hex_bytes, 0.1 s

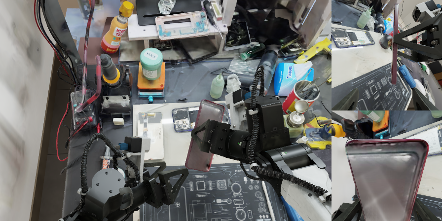R 97 662 280, -54 71 46, 80 59 3, 72. L 14 675 207, 76 31 57, 59 -69 -42, 77. Camera 811, 0 88 47, 100 0 0

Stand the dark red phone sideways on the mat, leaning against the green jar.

800800800800800800AB780680680D80080080030F
